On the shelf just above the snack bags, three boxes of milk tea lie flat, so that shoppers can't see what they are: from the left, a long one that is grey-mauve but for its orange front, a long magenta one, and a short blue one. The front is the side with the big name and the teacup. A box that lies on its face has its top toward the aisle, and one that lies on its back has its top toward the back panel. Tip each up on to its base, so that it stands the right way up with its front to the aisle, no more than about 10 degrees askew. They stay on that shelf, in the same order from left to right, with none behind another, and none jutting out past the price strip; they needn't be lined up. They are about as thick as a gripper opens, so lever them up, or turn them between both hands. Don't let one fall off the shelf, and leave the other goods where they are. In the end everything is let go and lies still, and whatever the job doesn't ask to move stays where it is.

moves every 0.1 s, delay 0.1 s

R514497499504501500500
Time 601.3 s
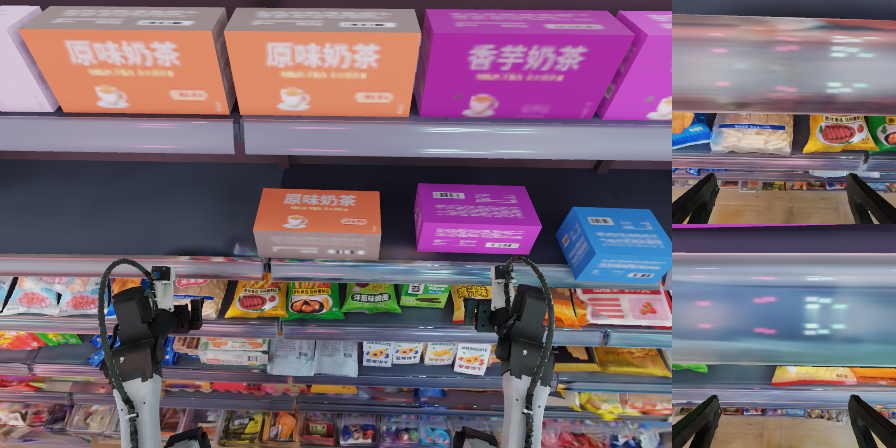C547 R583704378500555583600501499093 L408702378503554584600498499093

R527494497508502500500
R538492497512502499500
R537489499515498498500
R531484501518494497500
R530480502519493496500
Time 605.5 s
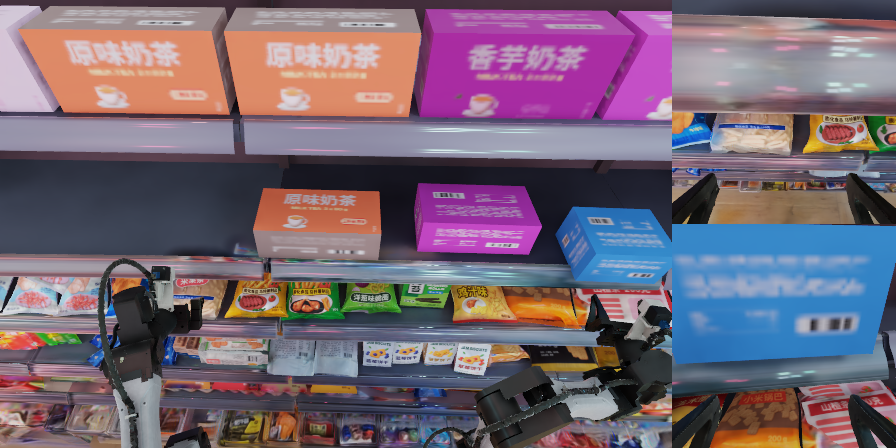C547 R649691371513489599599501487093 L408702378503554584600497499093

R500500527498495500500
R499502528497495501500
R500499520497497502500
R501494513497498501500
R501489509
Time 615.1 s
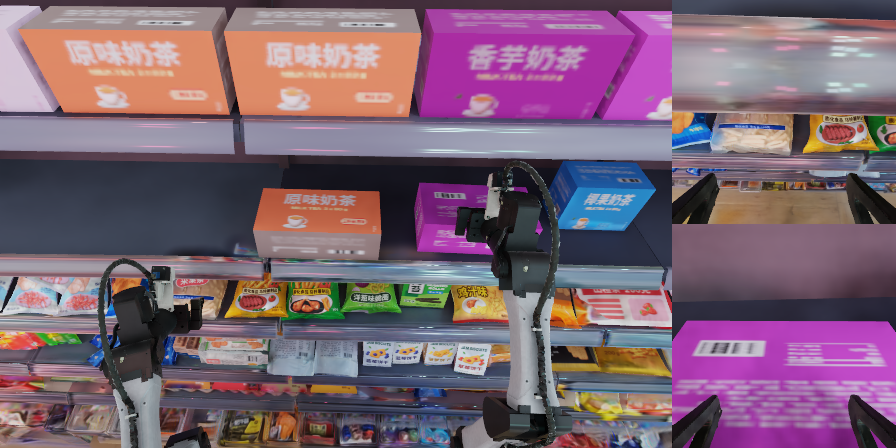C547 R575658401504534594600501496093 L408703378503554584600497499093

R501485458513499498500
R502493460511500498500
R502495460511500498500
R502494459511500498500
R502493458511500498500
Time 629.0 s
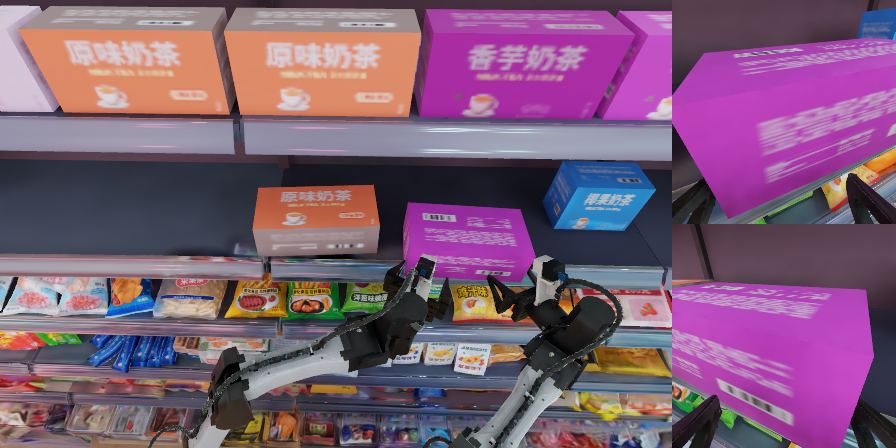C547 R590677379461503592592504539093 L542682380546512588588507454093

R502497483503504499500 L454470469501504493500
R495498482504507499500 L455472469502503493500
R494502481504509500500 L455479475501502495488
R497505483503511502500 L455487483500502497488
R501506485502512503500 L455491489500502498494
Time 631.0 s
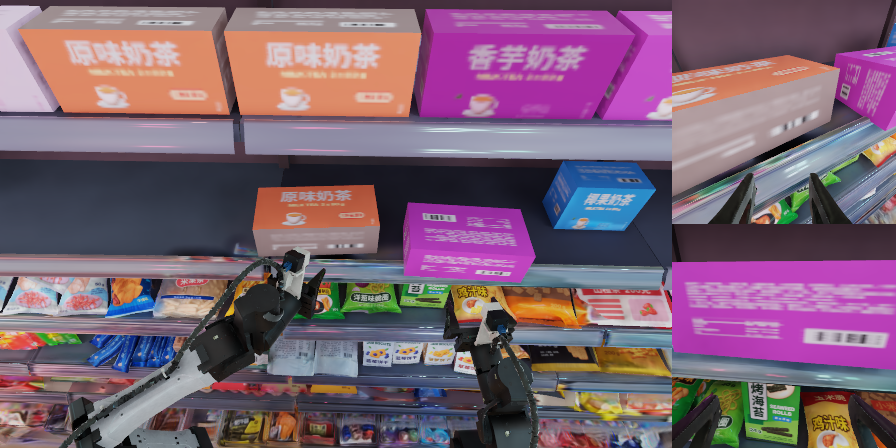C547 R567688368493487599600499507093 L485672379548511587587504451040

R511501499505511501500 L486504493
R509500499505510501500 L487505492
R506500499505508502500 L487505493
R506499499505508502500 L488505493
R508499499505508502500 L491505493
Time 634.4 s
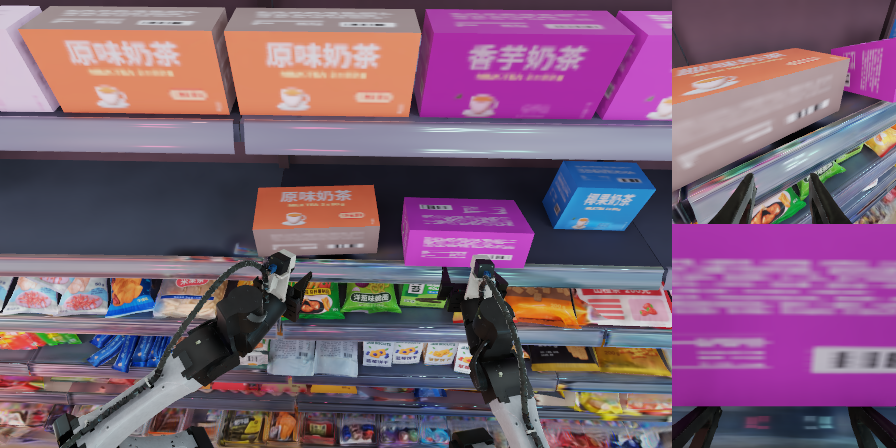C547 R568678388504503600600498496093 L480673378549512586587505450040

R500463524
R500474525
R501479525499501502500
R501485525
R500489526498501502500
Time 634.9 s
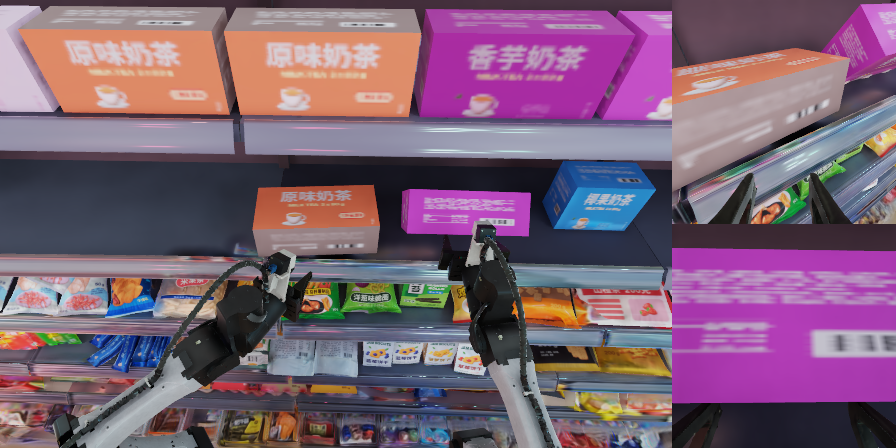C547 R569669399506505600600498494093 L480673378549512586587505450040

R501492525498500502500
R501496526496499502500
R501507525494497502500
R499516524493496502500
R497521524493496502500
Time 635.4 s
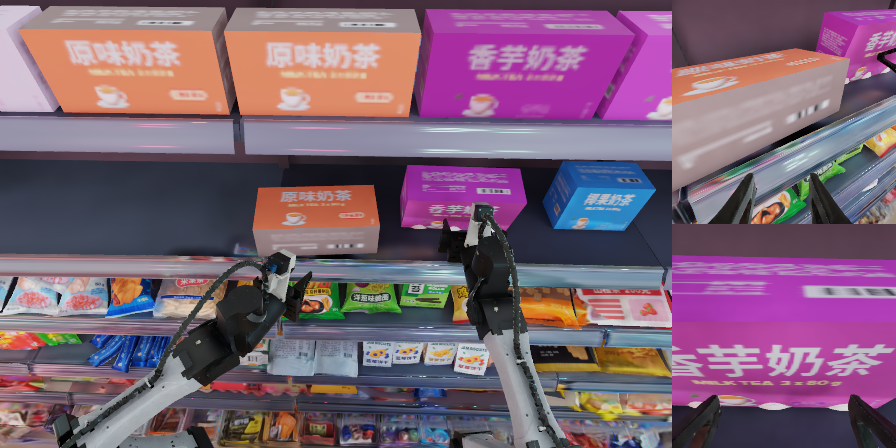C547 R570672410505512599600498495093 L480673378549512586587505450040

R496520525494496502500
R496513528496497502500
R497504529
R497495530
R497489531504499502500
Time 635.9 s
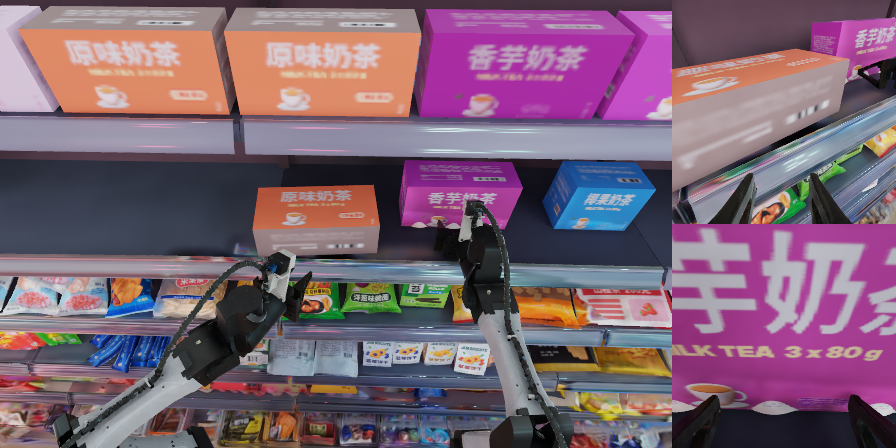C547 R570680419503520598600498497093 L480673378549512586587505450040

R497489532504499502500
R498491533504499502500
R494488510503493502489 L487499502500501500492
R489486486502487502489 L475499505499502500492
R488485478502486502493 L474499504
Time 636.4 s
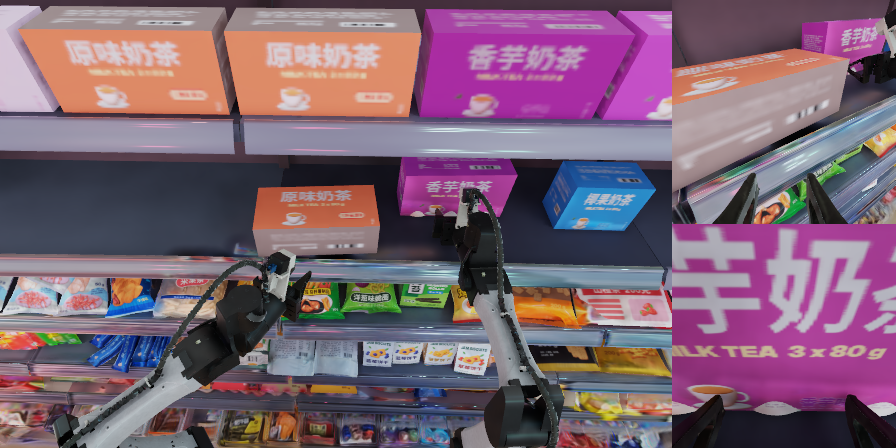C547 R570679427499519598600499501083 L477673379549512586587504451032

R479486475501484502483 L469498501498504500488
R471493480499483501483 L468500500497507501488
R467503484496482500491 L461504503495507501494
R463507487495481500481 L462504501495509501488
R459505487495480500482 L467503498495511501488
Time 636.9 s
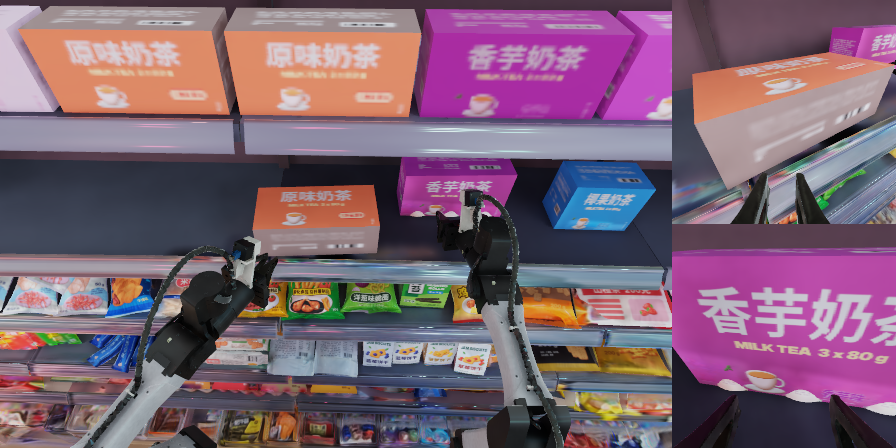C547 R561675420478517596598502522053 L457672386547513587588501453012

R456501487497480500490 L470502497495512500494
R456498487498480500482 L475499502496513500490
R456495488498480500482 L478494507497514499490
R458493489499481500490 L482493512497514499500
R458493490499482500481 L490495519497514499500
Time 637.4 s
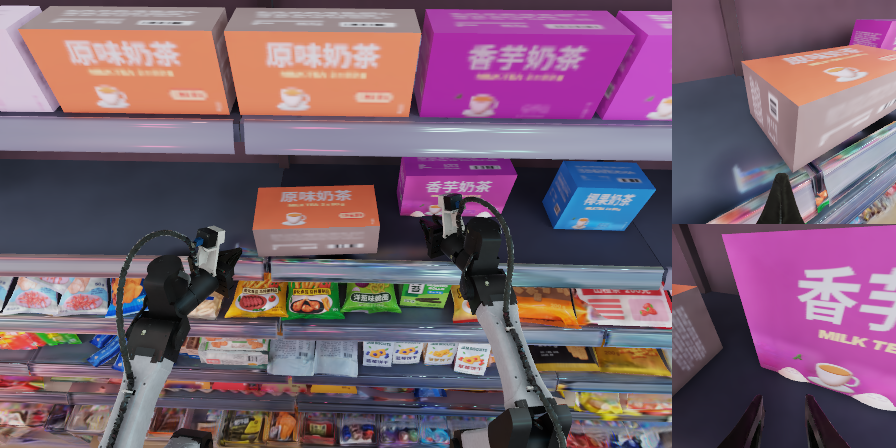C547 R547674416458518589591503542031 L443672393551517584586498449000

R461498492498483500482 L498498522497513499500
R465501494497484500490 L503495521498511499500
R471501496497487500500 L502493517499508499500
R479500497498490500500 L501490509501505499500
R480499496498491500486 L500489506502504500500
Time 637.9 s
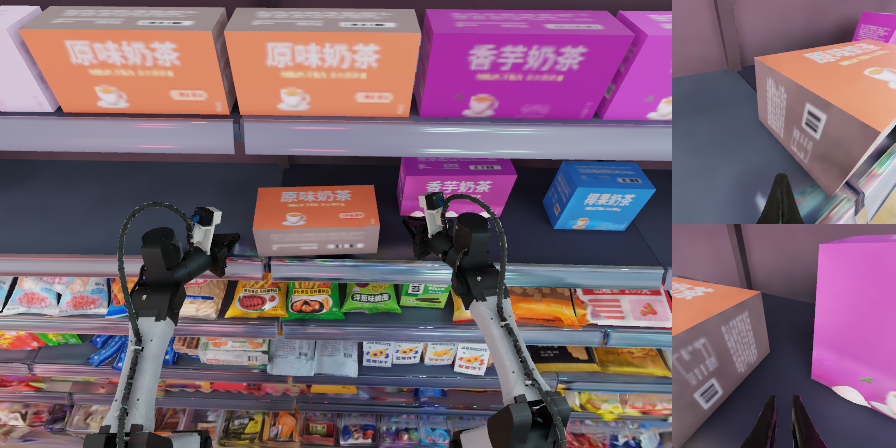C547 R536674414443519580582505557008 L442675403560521577580492440000

R482498497498492499486 L500490507502503500500
R481498497499492499500 L499489509502503500500
R483499498499493499500 L498491509
R485501498498494499500 L498491507
R486500499498494500500 L498490506
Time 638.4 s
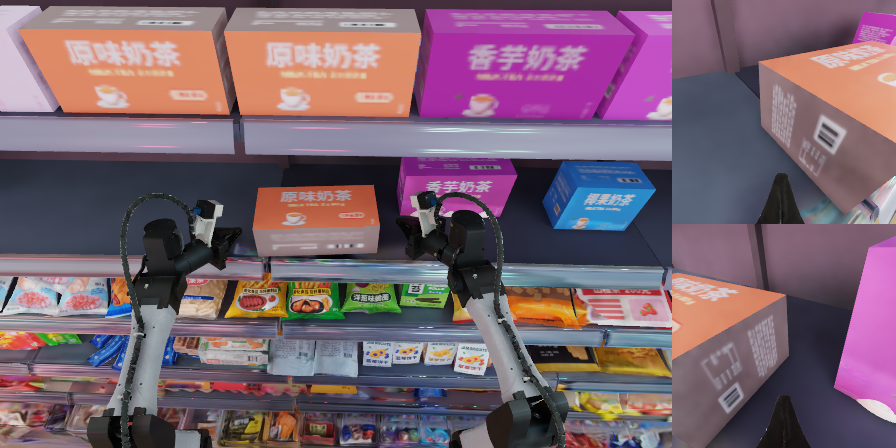C547 R531674413438519576578505562000 L442675407561522576579491439000

R486500498498494500500 L498489506503502500500
R486500498499494500500 L498488507503502500500
R488500499499495499500 L498489504
R491499500499496499500 L499489501
R493499500 L499489498503501501500
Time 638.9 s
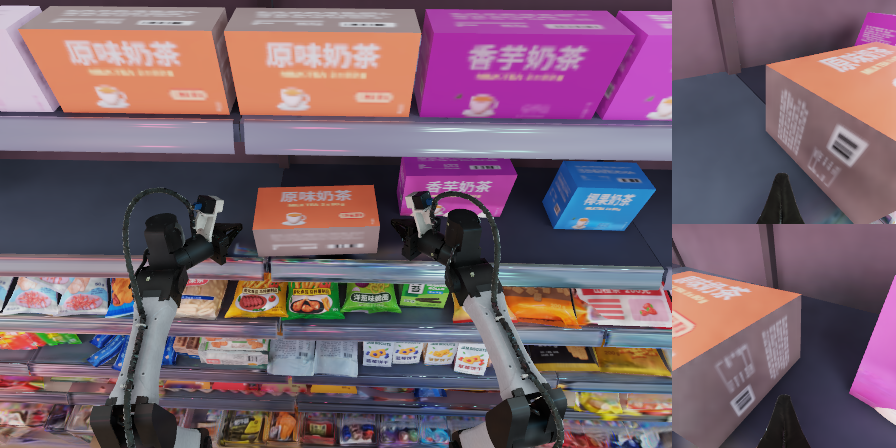C547 R529674412435519573575506566000 L442675410562522575578491438000

R494499500 L499489498503501501500
R494500500 L499489498
R494500500 L499490498
R495500500 L499493498
R497501500 L499498499
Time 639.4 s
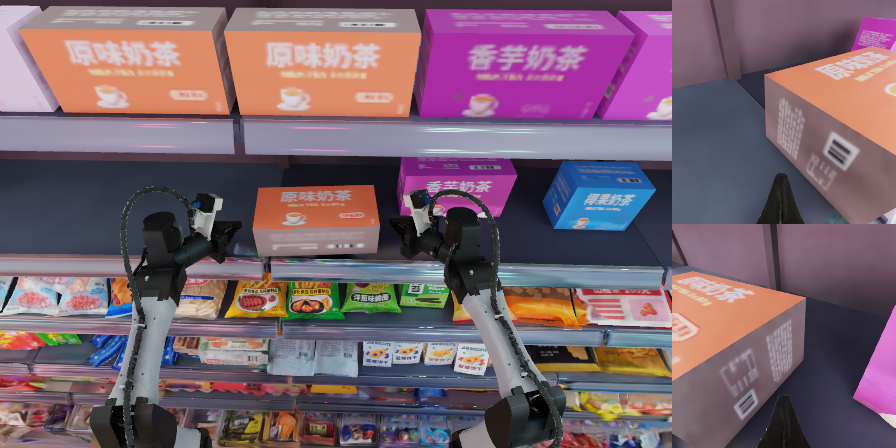C547 R527673412434520572574506567000 L442672410562519576578494437000

hold
hold
hold
hold
hold
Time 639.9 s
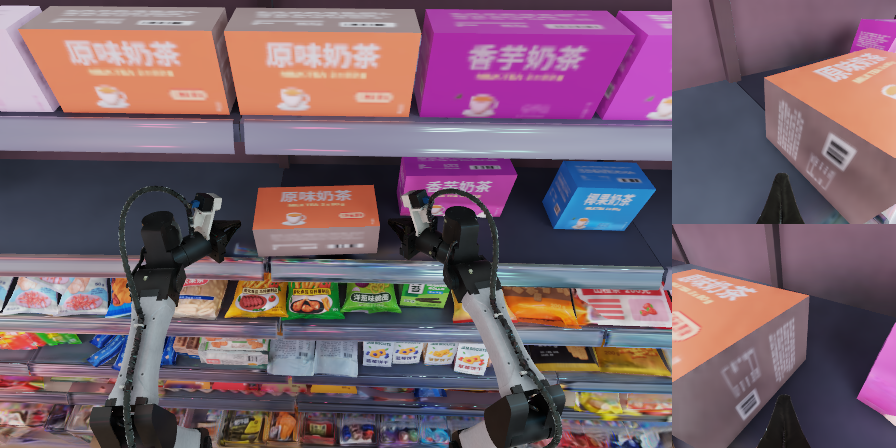C547 R527674412433521572574506567000 L441672410563520575577493437000

hold
hold
R495500512 L506501512
R490501524 L512503524
R485502531 L518505532500499500500
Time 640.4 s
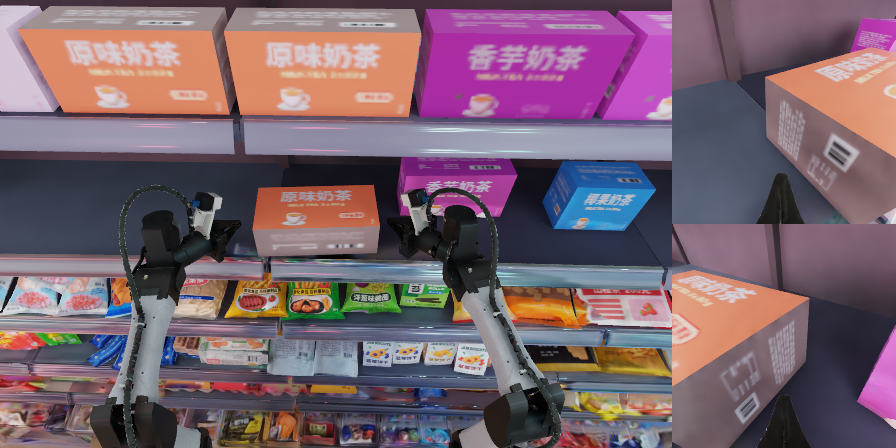C547 R526673415433521571573506568000 L442672412563520575577493437000

R483504531 L521505534
R484500521 L520499524502497499500
R485494511503502501500 L518493515504496499500
R486491505503503502500 L518489508504496499500
R485490503503502502500 L519489506504497499500
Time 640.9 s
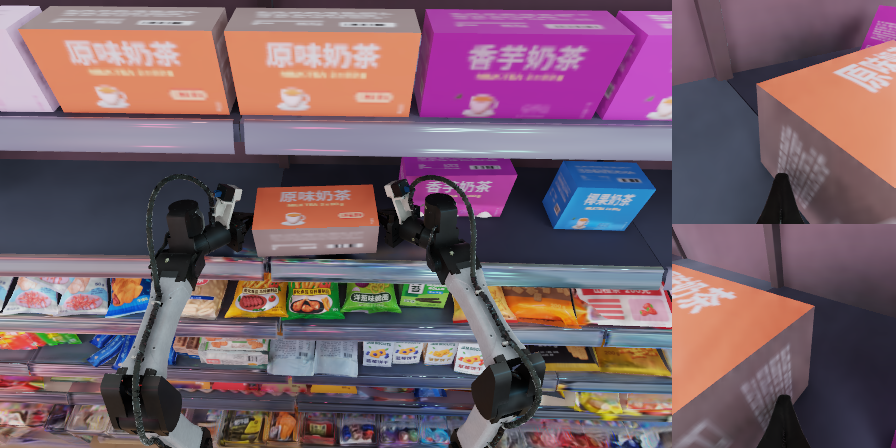C547 R519677423433524571574506567000 L450676421561523576579492439000

R480491502503501502500 L522490506504498499500
R476491500503500503500 L529490504504501499500
R477486498507498501500 L528485502508504500500
R478480496512496500500 L527480500513507502500
R478472494518494498500 L527472499519509505500
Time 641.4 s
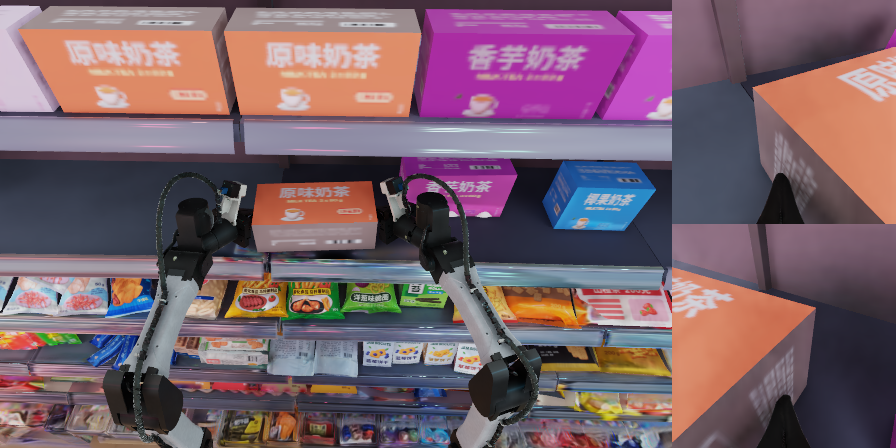C547 R518677426439524576579503562000 L450676424554524581584495445000

R479465493524494496500 L528464499525510507500
R479459493528493495500 L528458499529511509500
R479455492531493494500 L529455498531512510500
R479453490532493493500 L529454498532512511500
R478452489533492493500 L529454498532512511500
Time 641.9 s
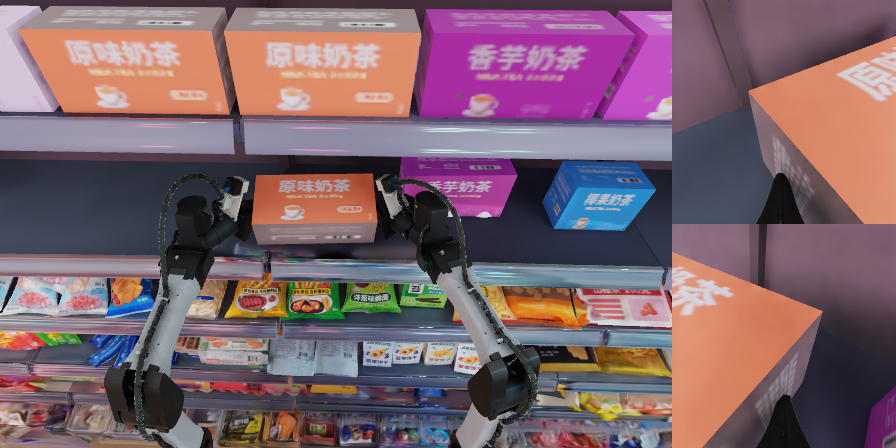C547 R519669429444513582579478557000 L450668428553510584582519446000

R477451487533492493500 L529452497532512511500
R476450486533491493500 L528450495533512512500
R476450486533491493500 L528451493533513512500
R475451485533491493500 L528452492533513512500
R475452485533491493500 L529453490532514513500
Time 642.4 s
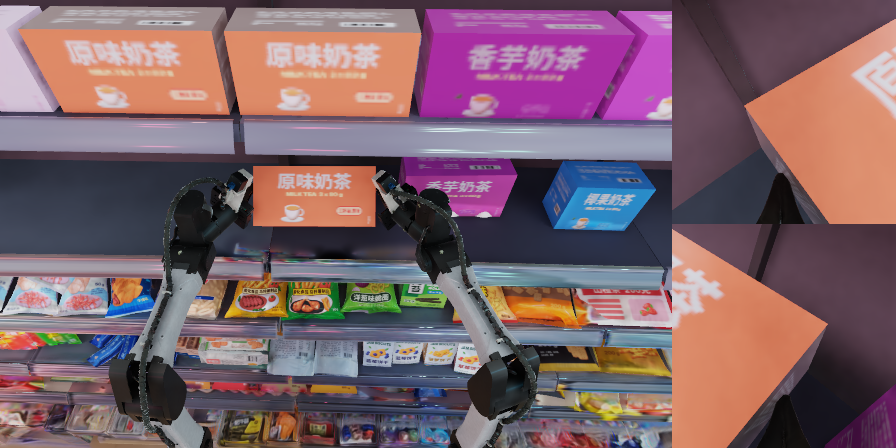C547 R519660430445498584575454548000 L449659432553495585578543454000

R476453484533491492500 L530454488532515513500
R476461481532492491500 L531463483532515514500
R477470478532492490500 L532472479531514516500
R477487474527492489500 L532488474527513516500
R477505472522492488500 L532506473522511516500
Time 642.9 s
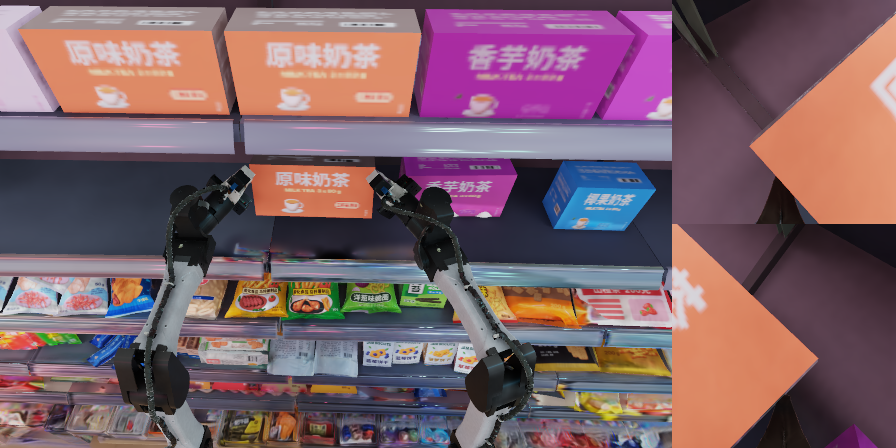C547 R518655432446483582566430529000 L449653434555480581568567470000

R477509468519492489500 L533515471517511514500
R478500464519491491500 L533508465517512513500
R478491460519491493500 L534493459519512511500
R478493461517491494500 L534494459517512511500
R478499464514491494500 L534499462514512510500
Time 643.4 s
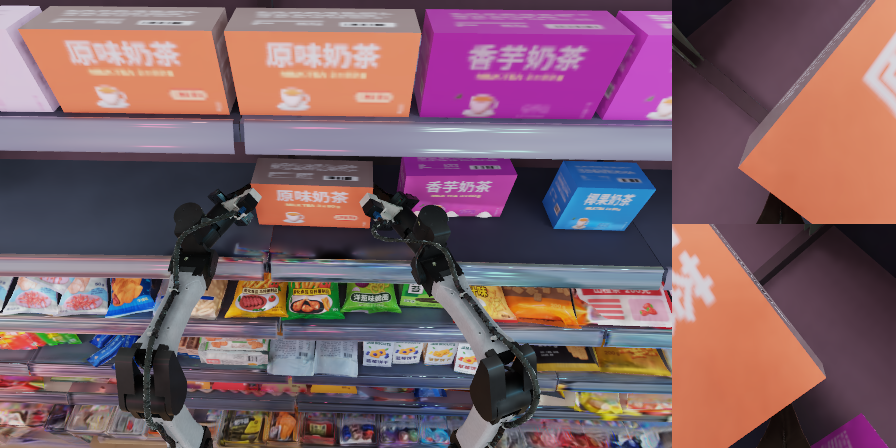C547 R518661428445481581557420519000 L448661432555479581560577479000

R478504467512491494500 L534504465512512510500
R492502472505491499500 L520502469506513503500
R507500476499491505500 L505500474499513497500
R519498478493491510500 L492498477494512491500
R531496482490493514500 L479496479491510487500
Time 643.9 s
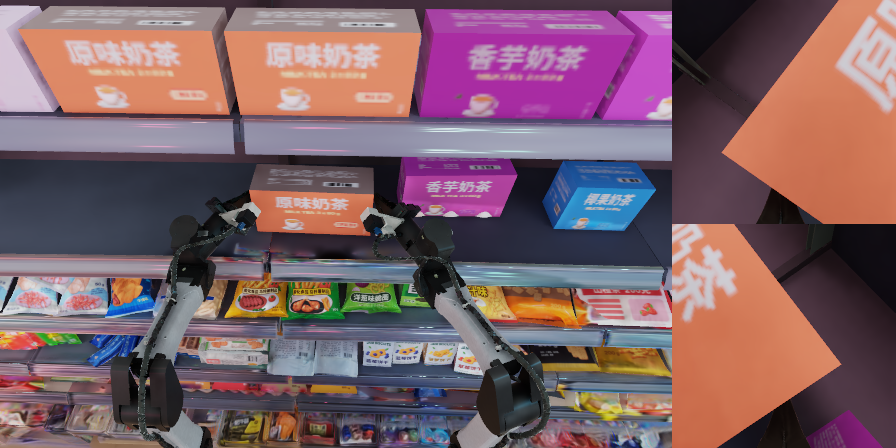C547 R520662421441477577556420519000 L447662425561477576557579478000

R535493475488496517521 L475493471489506484521
R535492468486499519521 L474490463487503482521
R523495470487499515515 L486492466489503485515
R519495468487500515528 L491492463489502485528
R519500468485501515528 L491498463486501484528
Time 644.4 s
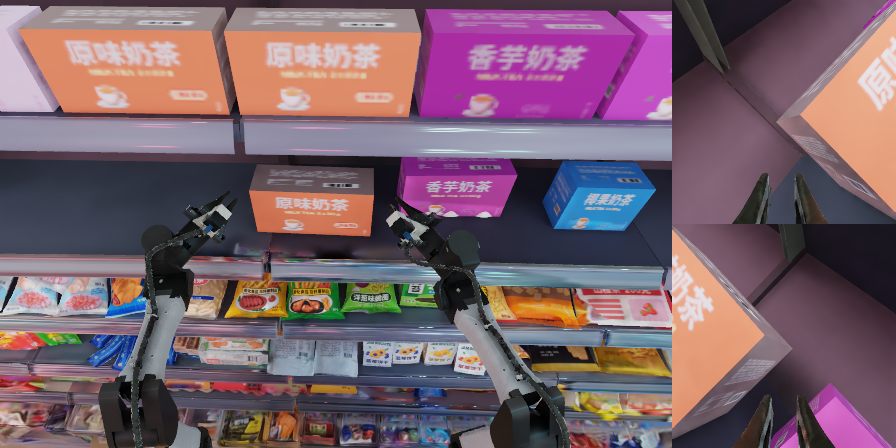C547 R529656409443474578568433528039 L438656413559475576568567470040

R519507471483502514515 L489506467484501484514
R520505470483503515528 L488504466485500484527
R519505473484504514527 L489504469485500485527
R517509477484503513515 L490508473485500486514
R514512482485503511500 L492509478486501487500
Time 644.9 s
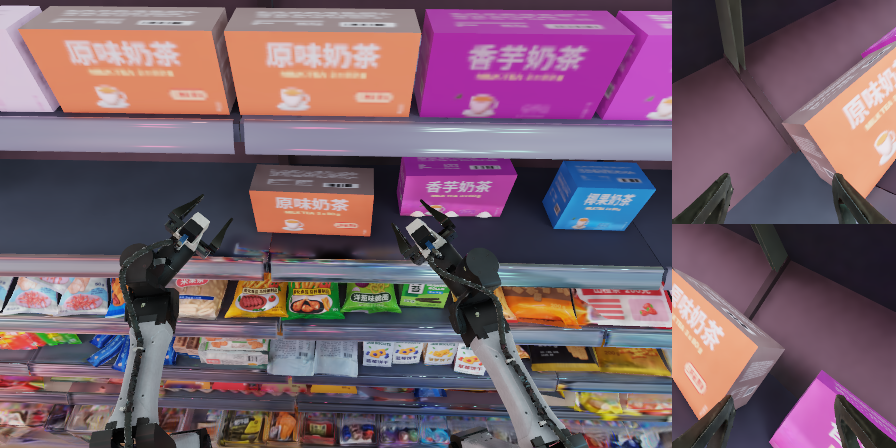C547 R534652396446475581577446534074 L433652400555475579576554464073

R511515492487503508500 L495512488488501490500
R510516494488503507518 L496514491489501491519
R509515495489504507518 L496513492490500491519
R509512493490504506510 L496511490491500492510
R509509492492503506500 L496508489493500493500
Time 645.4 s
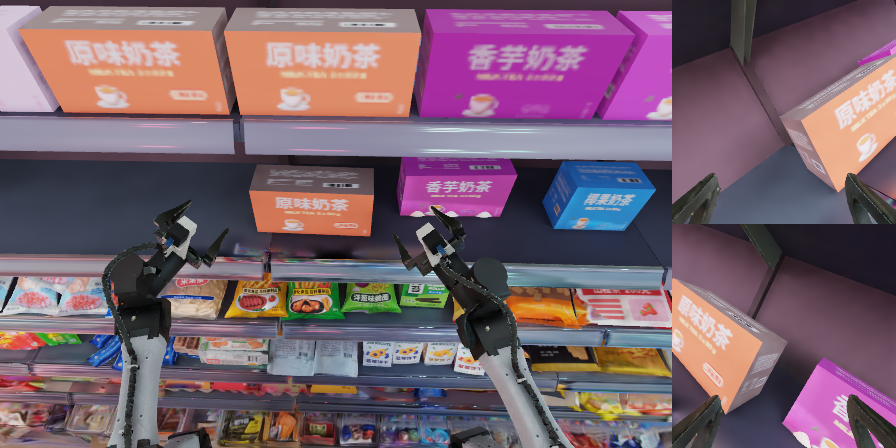C547 R536652391448478583580454538091 L431652395554478581580545459092

R510508493493503506500 L497507490493500493500
R510507494493503506500 L496509492493500493500
R510507494493503506500 L497509492493500494500
R509507495494503505500 L497509493494500494500
R508507497495503504500 L498509495495500495500
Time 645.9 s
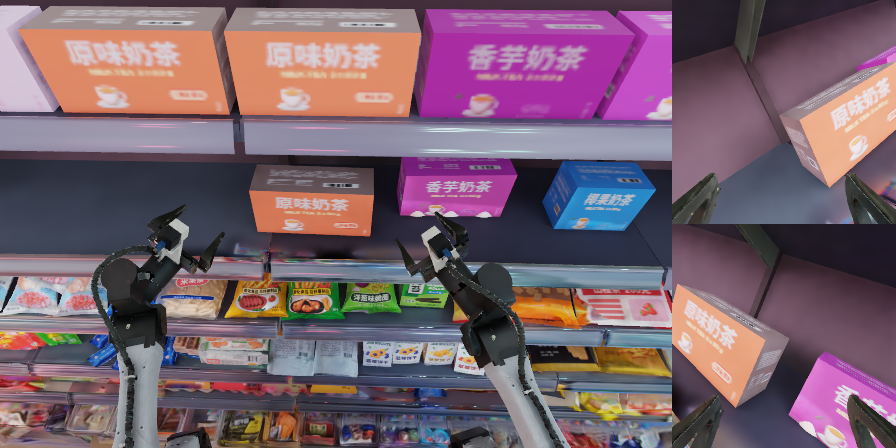C547 R537652388449480584582459540092 L430651392553479582581540458092

R507507499496503503500 L499509498495500496500
R506507500496503503500 L499510500496499497500
R505506501497503503500 L499510500496499497500
R506505500497503503500 L499509500497499497500
R505505500498503502500 L499507500497499497500
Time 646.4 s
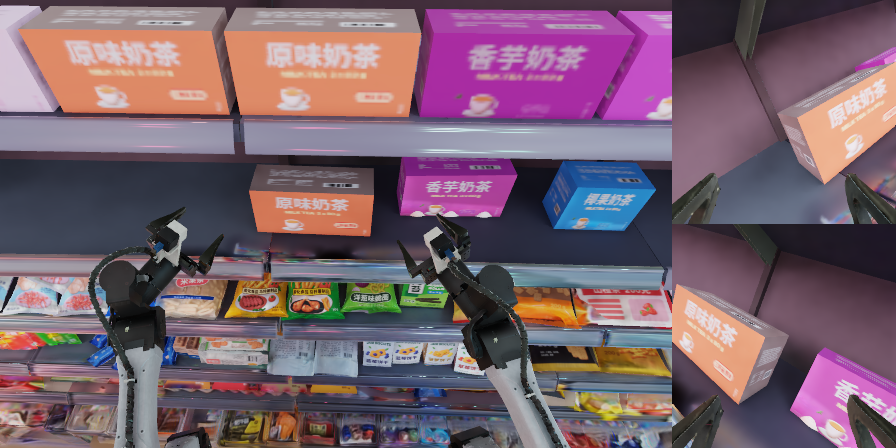C547 R538653387451481585583461539092 L430653391553480582582538456092

R503505501 L499504500
R501504502
R500503502
hold
hold
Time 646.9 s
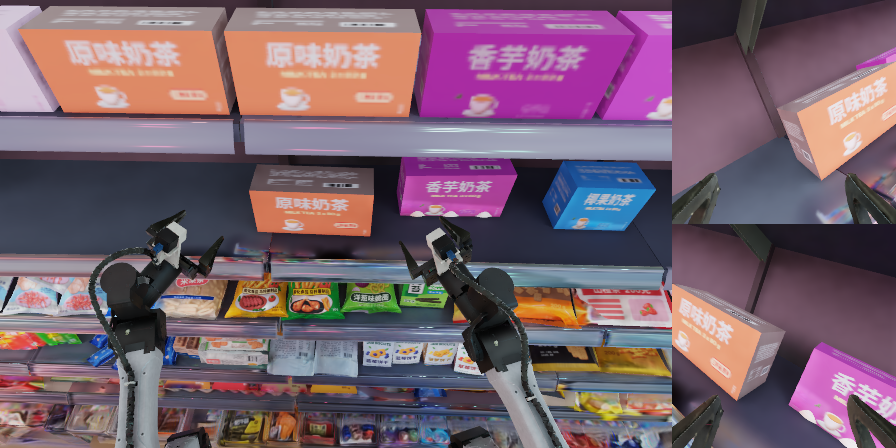C547 R539654387453481586585463538092 L429654391552481583583535457092

hold
hold
hold
hold
hold
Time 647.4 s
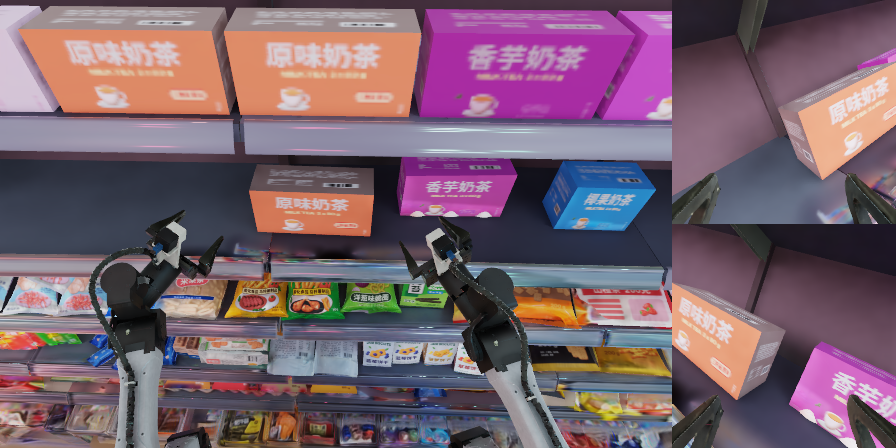C547 R539654387453481586585463538092 L429654391551481583583535457092

hold
hold
hold
hold
hold
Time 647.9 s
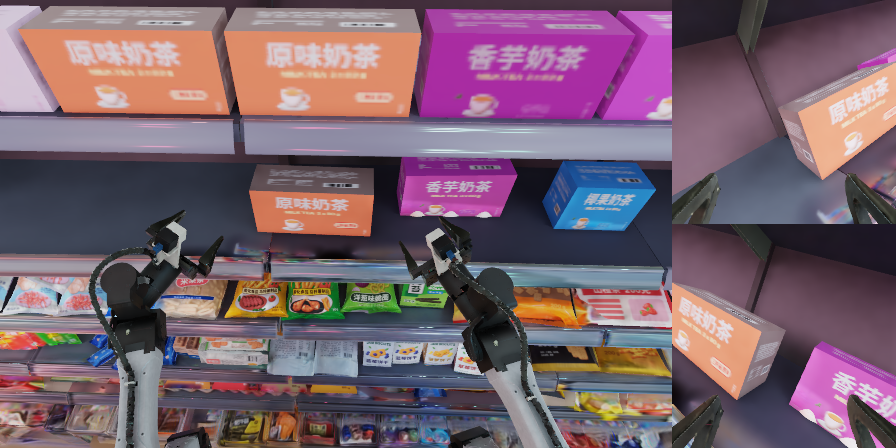C547 R539654388453481586585463538092 L429654391551481583583535457092

hold
hold
hold
hold
hold
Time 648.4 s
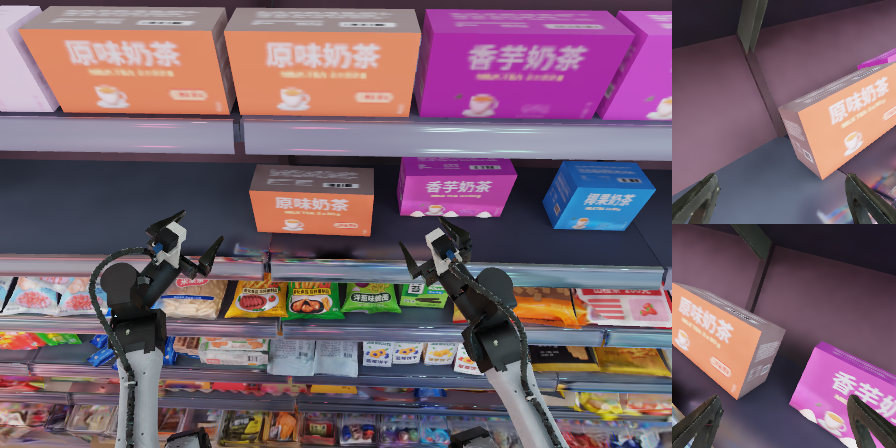C547 R539654388453481586585463538092 L429654391551481583583535457092

done
